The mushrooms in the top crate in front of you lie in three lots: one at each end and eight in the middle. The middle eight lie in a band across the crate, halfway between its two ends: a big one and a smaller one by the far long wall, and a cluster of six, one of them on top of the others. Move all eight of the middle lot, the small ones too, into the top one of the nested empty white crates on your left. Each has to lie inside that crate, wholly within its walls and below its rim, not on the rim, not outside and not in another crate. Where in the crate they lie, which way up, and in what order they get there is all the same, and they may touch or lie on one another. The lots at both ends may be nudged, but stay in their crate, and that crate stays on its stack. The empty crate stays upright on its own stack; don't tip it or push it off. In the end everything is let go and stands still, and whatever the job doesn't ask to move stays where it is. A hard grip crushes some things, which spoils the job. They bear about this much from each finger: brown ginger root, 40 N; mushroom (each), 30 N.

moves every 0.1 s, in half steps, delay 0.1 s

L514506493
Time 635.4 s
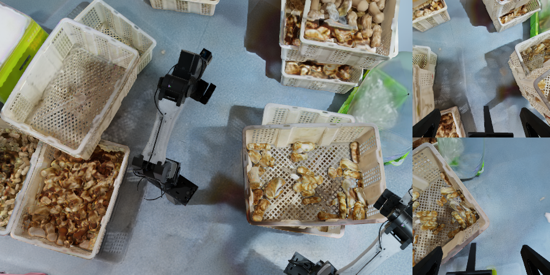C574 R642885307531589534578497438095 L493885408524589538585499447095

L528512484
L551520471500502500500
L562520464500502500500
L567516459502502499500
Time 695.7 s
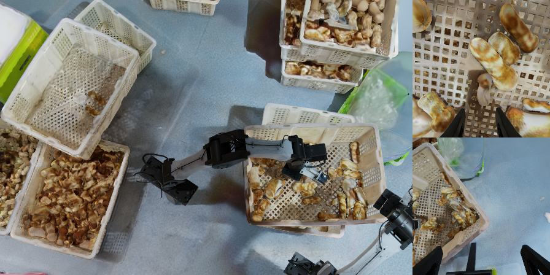C574 R642885307531589534578497438095 L582960349517598490448500415037

L497548495502498508500
L495548494500500509500
L496550495500498509500
L496548497501498506500
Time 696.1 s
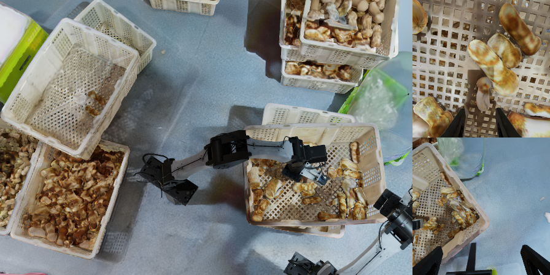C574 R642885307531589534578497438095 L582962348516598490447500415037

L496546497501498506500
L496548497501498506500
L496548497502498508500
L496548497500498509500
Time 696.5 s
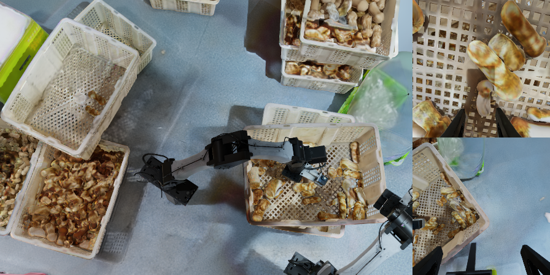C574 R642885307531589534578497438095 L582964348517598490447501415037

L494544496500498509500
L495538498501498506500
L496530497501498506495
L495530498501498506495
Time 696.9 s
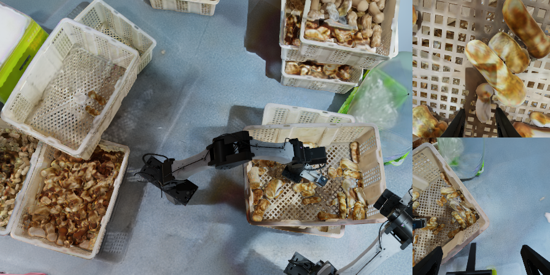C574 R642885307531589534578497438095 L582966348516598490447500415035

L493530499501498506495
L495528498501498506495
L493526499501498506495
L493520499501498506495
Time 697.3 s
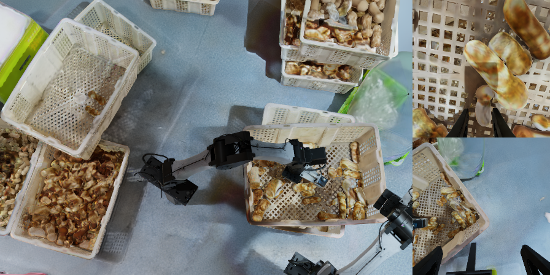C574 R642885307531589534578497438095 L582969347515598490447499415028

L496508502502498504495
L499500503501498502495
L502498504500498500495
L501498502500500500495
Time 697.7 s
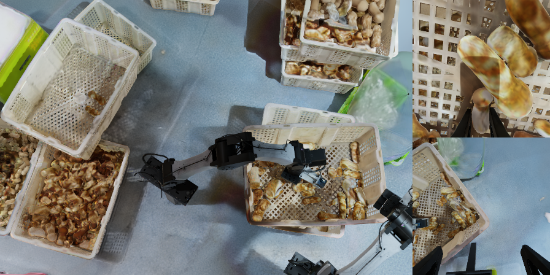C574 R642885307531589534578497438095 L581970347513599490448499415021

L501498502500500500495
L501498502500500500495
L503498501500500500495
L503498501500500500495
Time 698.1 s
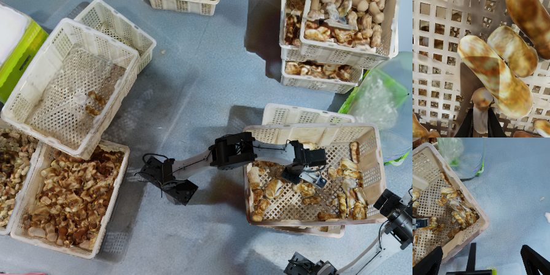C574 R642885307531589534578497438095 L581970347513599490448499415017

L504496503502500499495
L505496502501500497508
L505498502
L504498500
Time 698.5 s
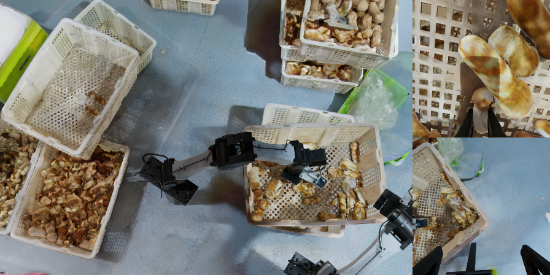C574 R642885307531589534578497438095 L582970347513599491448499415017

hold
L504484500
L507468501
L508442503
L503422507
L491408513500496500500
